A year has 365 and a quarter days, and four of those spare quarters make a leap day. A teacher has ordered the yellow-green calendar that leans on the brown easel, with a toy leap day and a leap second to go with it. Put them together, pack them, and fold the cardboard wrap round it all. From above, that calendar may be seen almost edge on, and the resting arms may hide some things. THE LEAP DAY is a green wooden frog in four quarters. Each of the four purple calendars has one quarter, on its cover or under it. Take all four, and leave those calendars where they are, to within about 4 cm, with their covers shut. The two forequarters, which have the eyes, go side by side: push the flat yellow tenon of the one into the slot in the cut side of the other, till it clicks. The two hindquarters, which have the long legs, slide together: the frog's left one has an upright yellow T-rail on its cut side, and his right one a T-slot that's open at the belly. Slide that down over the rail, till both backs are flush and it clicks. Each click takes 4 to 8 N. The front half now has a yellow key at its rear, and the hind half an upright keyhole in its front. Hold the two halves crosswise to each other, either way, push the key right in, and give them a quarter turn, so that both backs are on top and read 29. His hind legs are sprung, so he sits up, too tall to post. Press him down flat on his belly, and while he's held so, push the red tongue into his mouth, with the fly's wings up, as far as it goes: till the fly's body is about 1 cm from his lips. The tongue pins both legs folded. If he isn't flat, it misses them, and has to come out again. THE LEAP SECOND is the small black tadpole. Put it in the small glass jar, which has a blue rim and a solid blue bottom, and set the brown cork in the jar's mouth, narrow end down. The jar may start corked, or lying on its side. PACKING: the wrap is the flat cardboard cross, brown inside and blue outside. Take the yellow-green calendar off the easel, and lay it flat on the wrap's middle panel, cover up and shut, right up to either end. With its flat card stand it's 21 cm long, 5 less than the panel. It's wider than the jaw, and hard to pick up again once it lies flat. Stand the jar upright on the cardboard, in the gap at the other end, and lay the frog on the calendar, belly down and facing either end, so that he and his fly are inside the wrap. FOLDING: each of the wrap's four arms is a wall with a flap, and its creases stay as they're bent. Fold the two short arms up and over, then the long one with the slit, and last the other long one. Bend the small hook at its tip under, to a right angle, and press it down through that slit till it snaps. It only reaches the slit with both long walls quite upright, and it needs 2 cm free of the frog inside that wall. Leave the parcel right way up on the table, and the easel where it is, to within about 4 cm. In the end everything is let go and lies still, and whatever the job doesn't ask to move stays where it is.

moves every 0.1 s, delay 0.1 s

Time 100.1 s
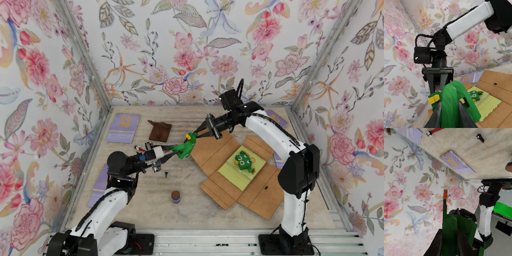C551 R500659365413546484538544419016 L487642342593484533537546419017

L500499502
L500500502
hold
hold
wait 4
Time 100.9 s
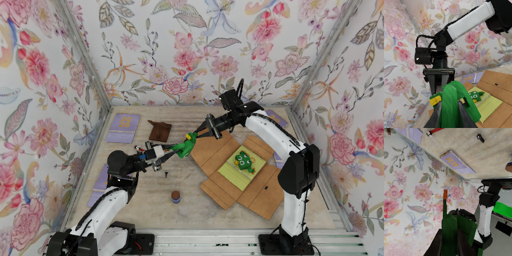C551 R500659365413546484538544419016 L488641343593484533537546419017

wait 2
L502505505499500498490
L503508508499500497490
L503508507499500497490
L503506504501500497490
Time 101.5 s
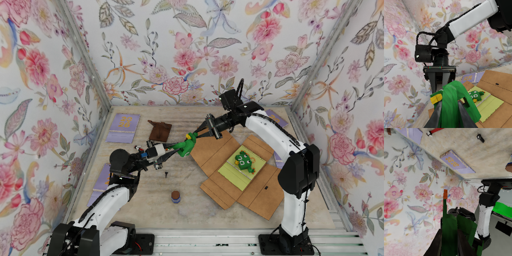C551 R500659365413546484538544419016 L488643345593484534537544419017

L503505501502500497490
L503508502
L502508501
L502507501501500498490
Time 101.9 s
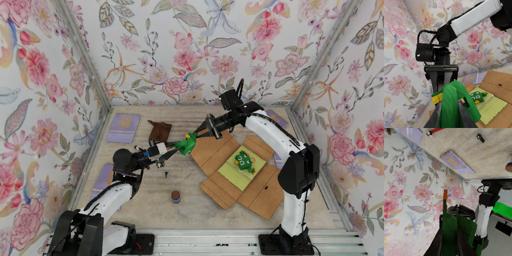C551 R500659365413546484538544419016 L489644348592482534538545419017

L503507501502500499490
L504508501
L503506499
L501504498
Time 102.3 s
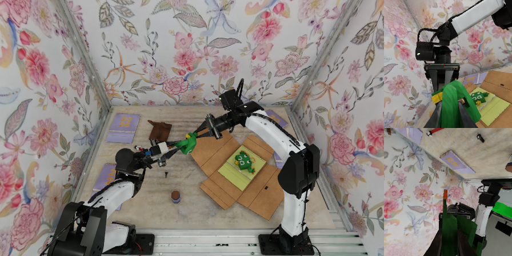C551 R500659365413546484538544419016 L490646349592481534539545420017

L500503497
L500504497
L500504497
L500504497
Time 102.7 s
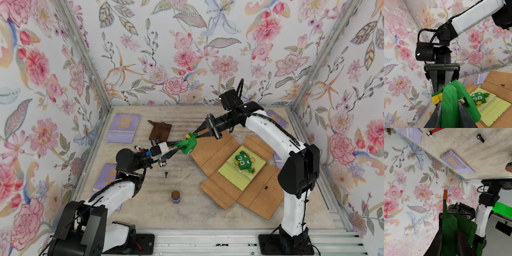C551 R500659365413546484538544419016 L491646349592481534539546420017

L500504497
L500504497
L500505497
L500504498
L500502499
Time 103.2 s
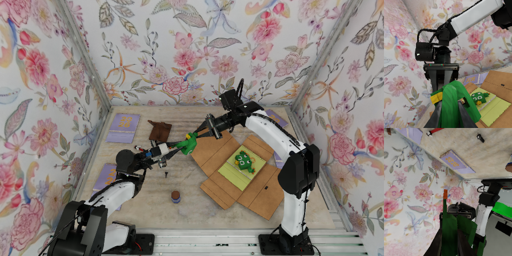C551 R500659365413546484538544419016 L491646349592480534539546420017

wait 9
L501500500
L501500501499501499490
L501501502
L501501502500502498490
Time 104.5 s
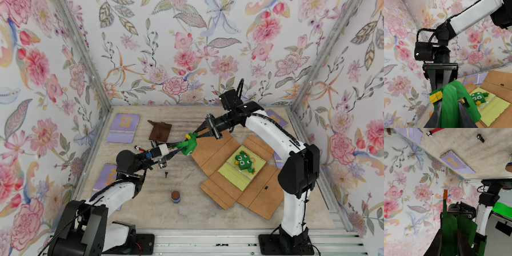C551 R500659365413546484538544419016 L491647348592480533539546420017

L496499505500501499490
L490499509
L489499510
L489497511
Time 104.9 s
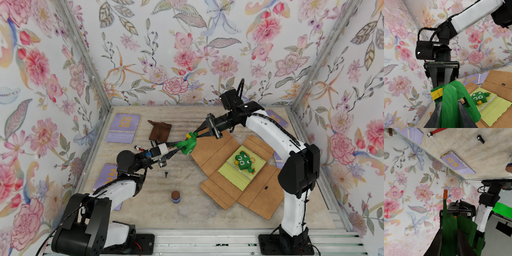C551 R500659366413546485538545419016 L490648350592480532538546420017

R500500496498499499490 L489493515499497499490
R501501493497499499490 L488492517498493498490
R501501492496498499490 L487492520497490497490
R501501491496498499490 L487492521497490497490
